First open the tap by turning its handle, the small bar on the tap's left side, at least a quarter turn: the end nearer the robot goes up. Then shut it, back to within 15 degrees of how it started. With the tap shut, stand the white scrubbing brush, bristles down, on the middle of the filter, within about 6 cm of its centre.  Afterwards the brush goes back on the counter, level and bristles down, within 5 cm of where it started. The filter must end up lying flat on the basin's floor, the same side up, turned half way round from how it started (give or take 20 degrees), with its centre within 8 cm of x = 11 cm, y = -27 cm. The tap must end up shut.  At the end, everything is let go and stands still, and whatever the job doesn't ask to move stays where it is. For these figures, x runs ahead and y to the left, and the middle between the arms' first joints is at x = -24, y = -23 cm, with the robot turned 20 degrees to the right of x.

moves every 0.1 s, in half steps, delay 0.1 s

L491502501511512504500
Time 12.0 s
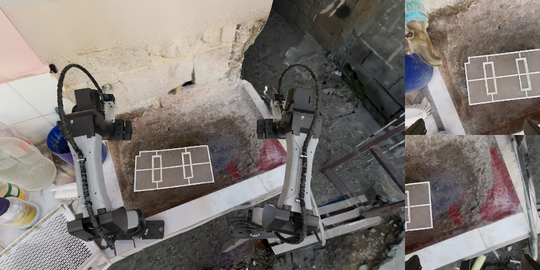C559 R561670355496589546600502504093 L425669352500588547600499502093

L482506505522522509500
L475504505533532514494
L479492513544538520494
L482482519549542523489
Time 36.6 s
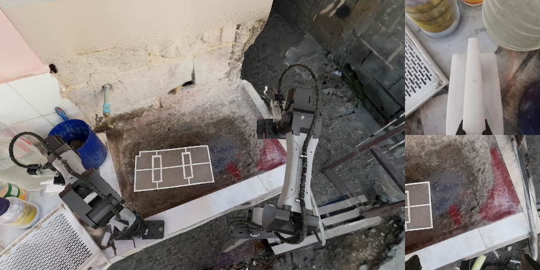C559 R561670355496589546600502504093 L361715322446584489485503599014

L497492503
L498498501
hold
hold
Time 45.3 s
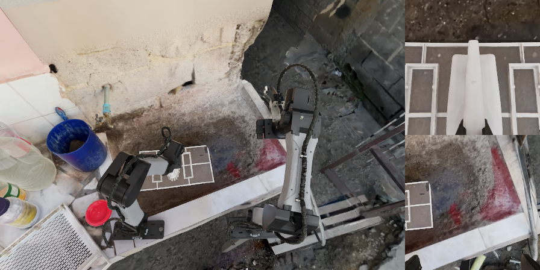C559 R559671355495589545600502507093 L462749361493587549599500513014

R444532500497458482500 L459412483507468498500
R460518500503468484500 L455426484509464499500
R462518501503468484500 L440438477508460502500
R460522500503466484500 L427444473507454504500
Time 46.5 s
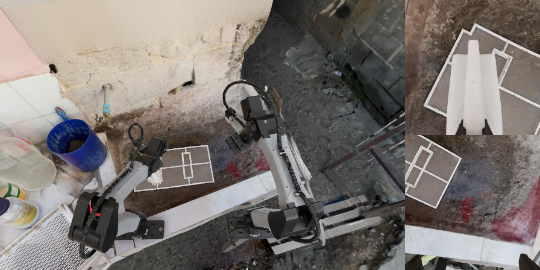C559 R535685353488593535579488560090 L439728346472588539582501558014

R458534506500466487495 L418446473510458507500
R461534505500468487500 L420450474510460507500
R458532506500466487500 L418450473510460509500
R456532507500466485500 L416450472510460509500
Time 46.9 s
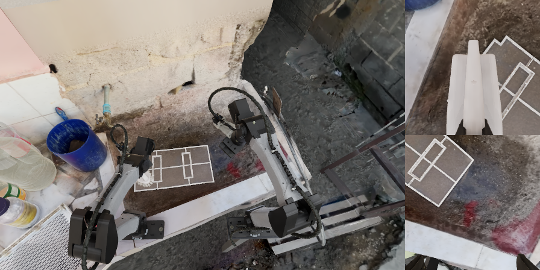C559 R528689353487594532569485571085 L429723341465587533570501571014

R456532506500466487500 L416450472510460509500
R457534504498466487495 L412450473510462509500
R459534504498466487495 L412452473510462509500
R459534504500466487500 L412452473510464509500
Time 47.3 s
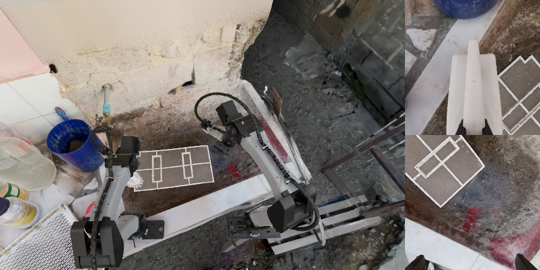C559 R521693353486595529554483582083 L417719336458587526555502584014

R458534502500466487500 L413454476507468511500
R458534502500464487500 L413456476507468511500
R458534502500464487500 L411458477507470511500
R458536502500464487495 L410462479507470511500
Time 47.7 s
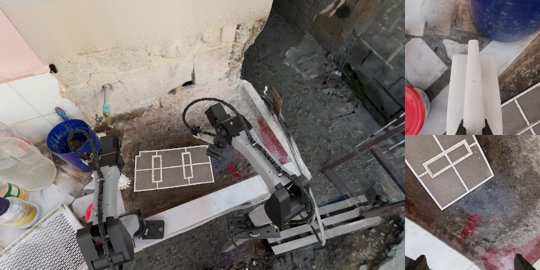C559 R513698353486596526536481591081 L402714329452586516534502594014

R460536502500464487495 L409468483505470510500
R460536502500464487500 L407470488506472508500
R472528502499474489500 L431472500508482509500
R472526502499474489500 L426472503509482511500
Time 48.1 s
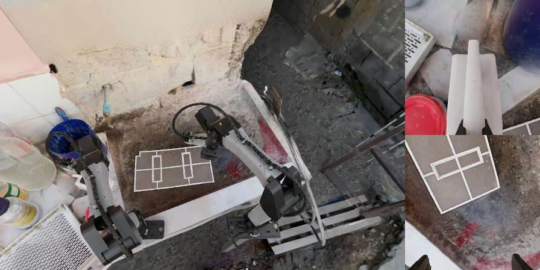C559 R506702353486596523518480596076 L389712323450586504516504599014

R468524501501474490500 L420474503511478512500
R460526500501468490500 L400476499510472514500
R468520503500474492500 L418476502510478514500
R467518505500474492495 L419482506510478516500
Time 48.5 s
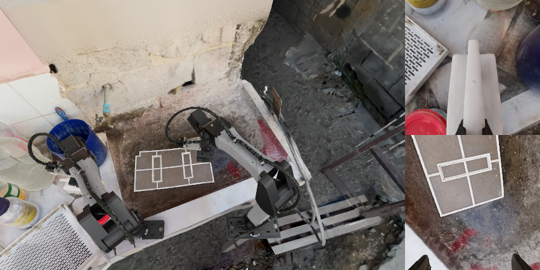C559 R501707352488597520504481598076 L379712321450586498503505600014

R464516508502472492495 L412486509508476515500
R456520506502466492500 L394494505508470515500
R465516504502474492500 L413490505508476515500
R465518504502472492500 L431508506509478517500
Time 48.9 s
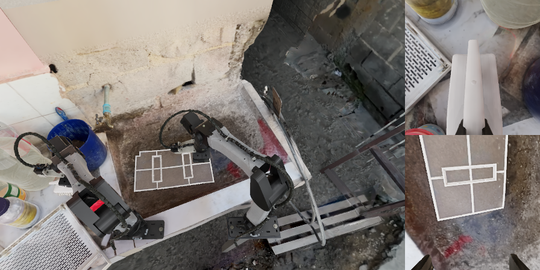C559 R496710352488598518490481598072 L368715320451587491492506600014

R461518505502468492500 L443528508509480519500
R456522506501466490500 L444544506507478519500
R449530503501460490500 L454564499504482516500
R445534502500456487500 L466570496504486516500
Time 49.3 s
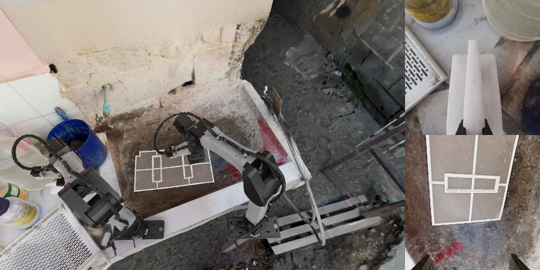C559 R490714352489598516475482595072 L362722322451586489486504599014

R458526502501464490500 L471546498505490516500
R453528502501460490500 L471534499507490519500
R449532501502456488500 L468528503509492519500
R437540502500450485500 L473522500505492516500
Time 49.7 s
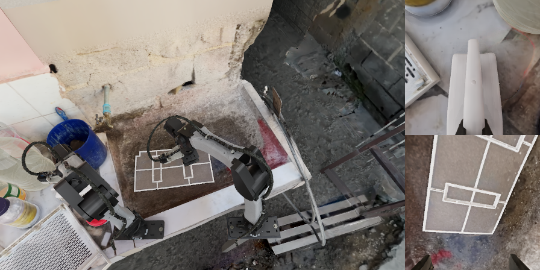C559 R482718352490599514457483589072 L361732321450586489484504599014

R434546499500446485500 L480514496503492511500
R438548498498444485500 L487512494502494507530
R442546499498444485500 L492512493502494507530
R448540499500448485500 L502480494501494504518
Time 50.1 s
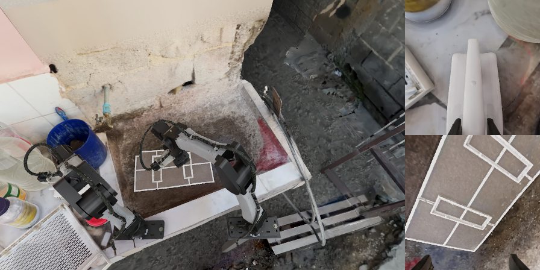C559 R472724352492599512437486577072 L359733322447584489483502599025

R456538495498452485500 L509446499503494505500
R465536491498456485500 L515420500502494507500
R466536494498458485500 L515394505503496509500
R471540491496460484500 L519386506501496509500
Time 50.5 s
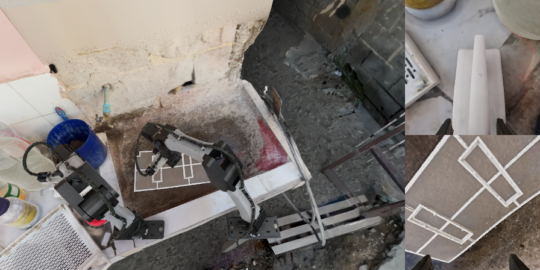C559 R462729354492599511421487559072 L361731321448585488481503598043

R474540490497462482500 L523396499498496506500
R468546488495456482500 L519432491497494503500
R468548488496454480500 L515462484495494503500
R476542489497462482500 L509482484495494503500
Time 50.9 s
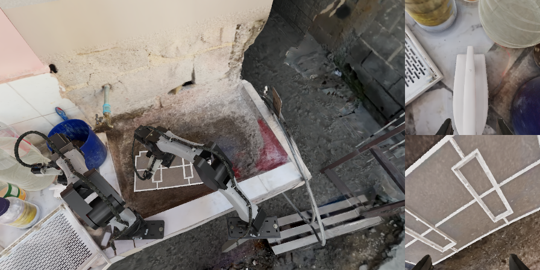C559 R453735354493599511409489541072 L364716324446584490482500598043

R488542486495466482500 L503482490499496504500
R494536486495468482500 L499480496500498506500
R492534491496472484500 L497478497500498506500
R497534489496474484500 L496480499502498507500
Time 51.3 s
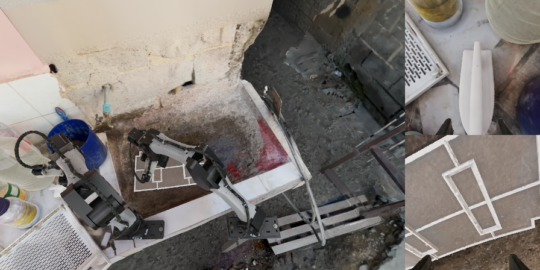C559 R447739354495599510404492526072 L365716322448584488481502598043

R506530487495480484500 L496482499502498507500
R508530486495482484500 L496488501
R508530488496484484500 L496494501
R508532488496484484500 L498498501
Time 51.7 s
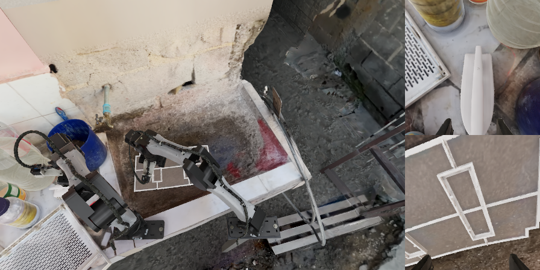C559 R445741354496599510402494517072 L365714322445583488480501598043

R508534488496484486500
R510532488496486486500
R512526487496488486500
R512520489495492488500
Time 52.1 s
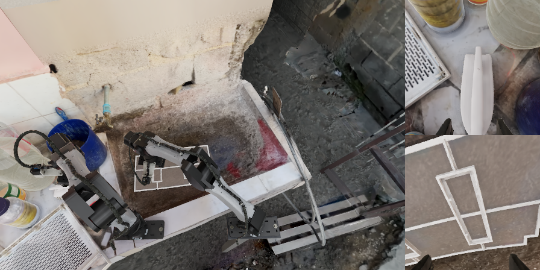C559 R444744354497599510401496512072 L365714322445583488480501598043

R514518488495494488500
R516518488495496488500
R516520488495496488500
R514518490497498491500
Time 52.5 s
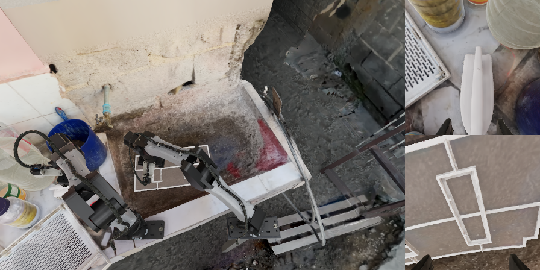C559 R444744354497600509401497509072 L365714322445583488480501598043

R511512493498498493500
R506502495
R504500499
hold
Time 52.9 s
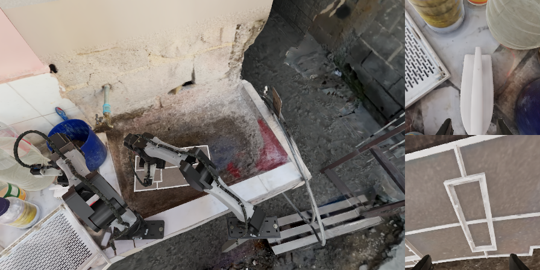C559 R445746352501600508400501508072 L364714322445583488480501598043

hold
hold
R499528498498500501500
R495556494
R495580490497500503500
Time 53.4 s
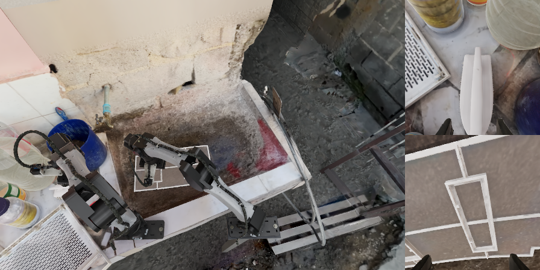C559 R446746352502600508400501508072 L364714322445583488480501598043

R489592488496498507500
R484582491495498509500
R476566495496500511500
R476538497498500512500
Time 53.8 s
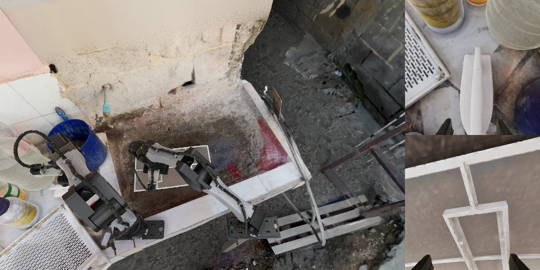C559 R448760350504600506400503507072 L364714322445583488480501598043

R480526496497500510500
R487520494496500507495
R490518493496500505495
R492518493496500505494
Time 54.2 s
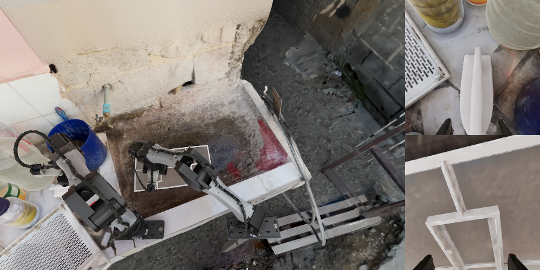C559 R446762351500600507400500507068 L364714322445583488480501598043

R494518492497500503494
R497516491495500503494
R500516492496500501494
R500516492496500501494
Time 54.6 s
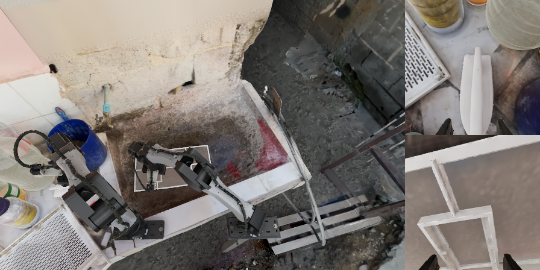C559 R445762351499600507400498507061 L364714322445583488480501598043

R500516492496500501494
R500516492496500501494
R500516492496500501494
R500516492496500499494
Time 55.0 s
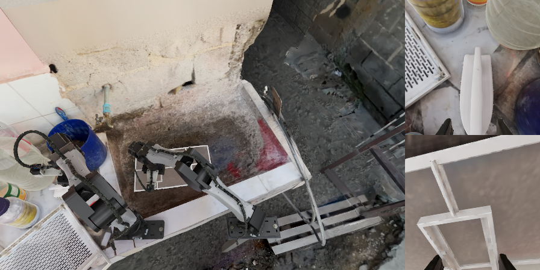C559 R445762351499600507400498507053 L364714322445583488480501598043

R503516490496500499494
R502516492496500499495
R502516492496500499495
R502494492496500499507
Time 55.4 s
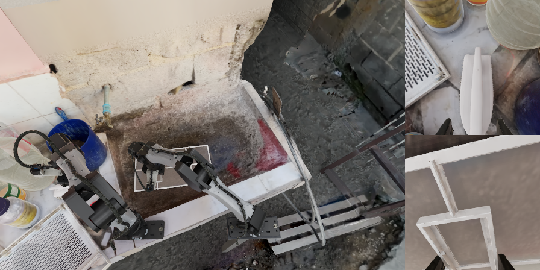C559 R444762351499600507400498507051 L364714322445583488480501598043

R502474492
R502440492
R502408494496502499500
R508390500498518499500
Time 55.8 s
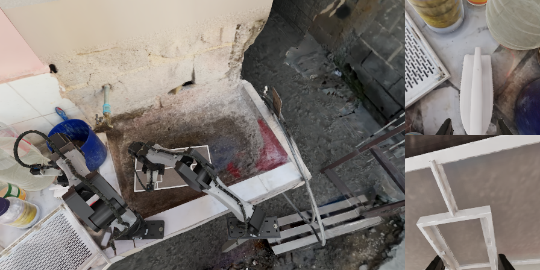C559 R445761351499600505400499507051 L364714322445583488480501598043

R512384510502536501500
R521392513502550499500
R525390520504556499500
R524398524506556500500
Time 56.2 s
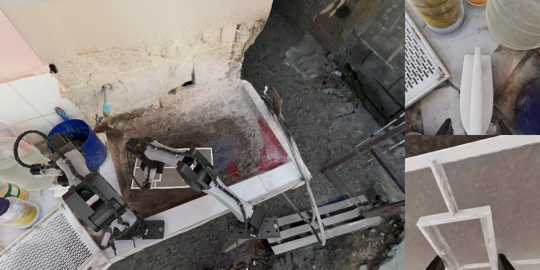C559 R445753350502600503402502520051 L364714322445583488480501598043

R527412527506552500500
R531424528507548498500
R526434525509536499500
R522440525510532501500
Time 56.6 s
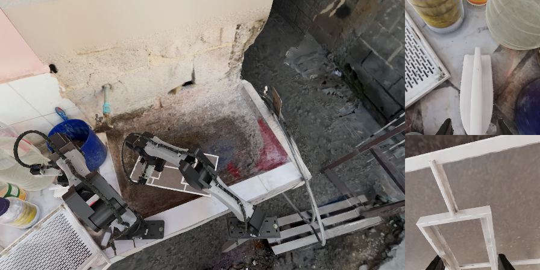C559 R448748351504600501409503541051 L364714322445583488480501598043

R522444525510532501500
R523446528510534501500
R527446529508534500500
R523446526508524500500
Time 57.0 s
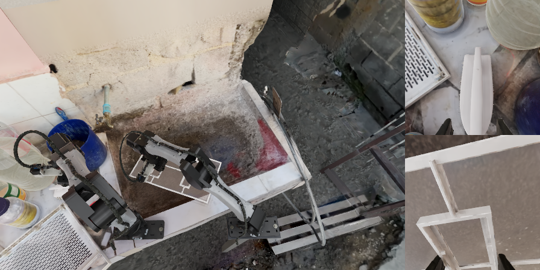C559 R449747352506600501415504553051 L364714322445583488480501598043

R519446520508516500500
R512446516510510501500
R510446516510508501500
R510446516510506501500
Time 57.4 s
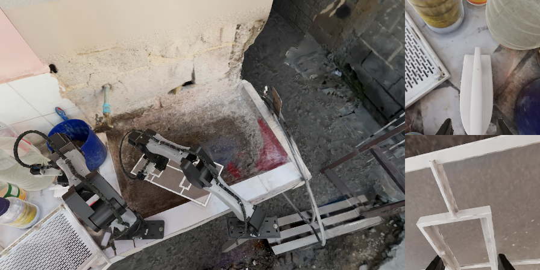C559 R451747353507600501419505558051 L364714322445583488480501598043

R508446515510504503500
R506446514510504503500
R500450515509502505500
R498462512505502506500
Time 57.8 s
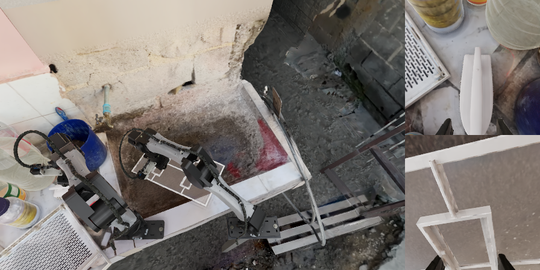C559 R452744354508600503420504560051 L364714322445583488480501598043

R498482508
hold
R501506498
R499508498
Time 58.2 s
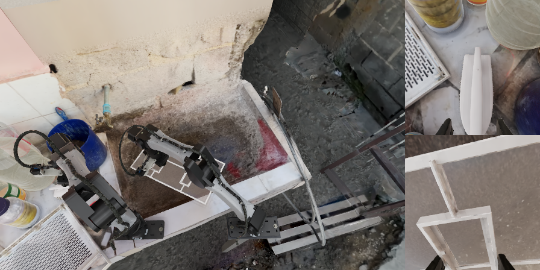C559 R452740356506600505420501561051 L364714322445583488480501598043

R499508498
R499508498
R499508498
R499506498
R499506498
R499506498
R499506498
R499506498
R499506498
R499506498
R499506498
R501506498
R513506506501516498504
R528506513501532496500
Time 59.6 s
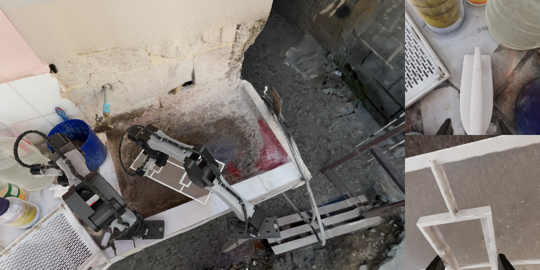C559 R452740355505600505420501561051 L364714322445583488480501598043

R539500522501548496500
R545492530503556497500
R548484535504560499500
R548480534504560499500
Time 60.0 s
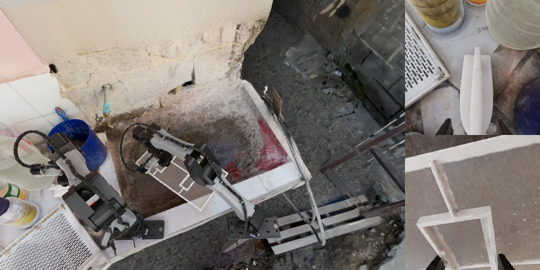C559 R457743357509600501434505575051 L364714322445583488480501598043

R545474530506560500500
R540468533508560500500
R543468532508560500500
R544470532506560500500
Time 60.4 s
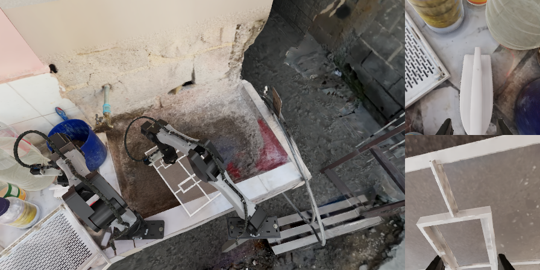C559 R464744361512599499455506589051 L364714322445583488480501598043

R549472532505560497500
R547472531505560497500
R548470527505560497500
R546472527504560499500
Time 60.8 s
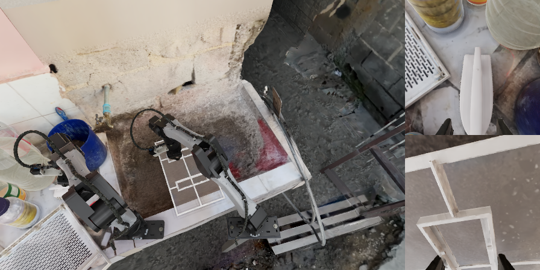C559 R472744367513599497486505599051 L364714322445583488480501598043

R544472526502560499500
R544472526502560499500
R542472525502560499500
R538472526504560499500
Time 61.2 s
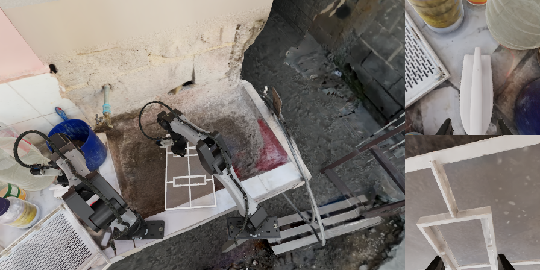C559 R479744371514599493515505599051 L364714322445583488480501598043

R534474527504560501500
R532476526502560501500
R530478526502560501500
R530482526501560498500
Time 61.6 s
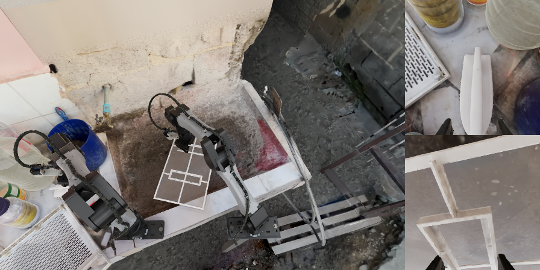C559 R485742376512599491542503591051 L364714322445583488480501598043

R530494519499560498500
R531502516497560497500
R530512511493560496500
R528514513493560496500
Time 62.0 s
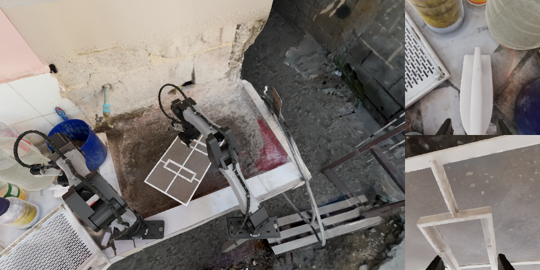C559 R489739380509599490566501575051 L364714322445583488480501598043

R523514515495560496500
R521512513495560496500
R518510510495560496500
R514510508495562496500
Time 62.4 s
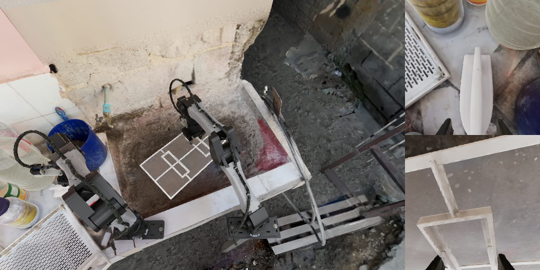C559 R493739383506599488584501554051 L364714322445583488480501598043

R512524508495562496500
R508538507495562496500
R505566506495562496500
R500592506495560496500
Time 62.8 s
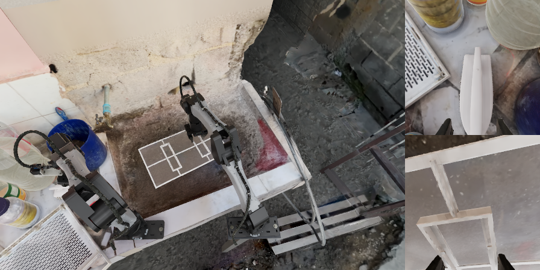C559 R494740385503599485596501527051 L364714322445583488480501598043

R498584506495546496500
R495588509498542499500
R493590510502540501500
R495574509502532501500
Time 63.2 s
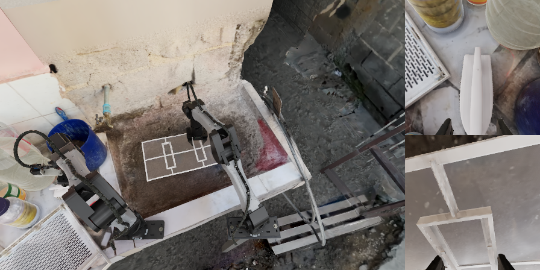C559 R494752384502598482600499505051 L364714322445583488480501598043

R496566513502522501500
R495562515504514501500
R500552508502508501500
R503540505500506500500
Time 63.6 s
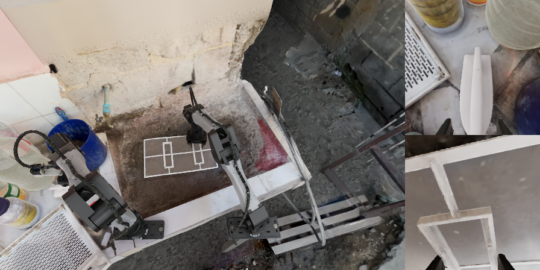C559 R493759385500599483600500496051 L364714322445583488480501598043

R503528503498504499515
R503520503499504498515
R505520504499504498510
R505520504
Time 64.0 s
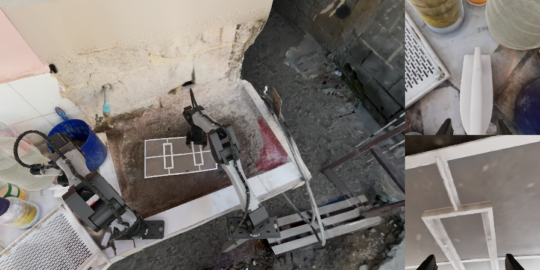C559 R493761385499599483600500495065 L364714322445583488480501598043

R505518504
R503508505
R503470505
R503434505
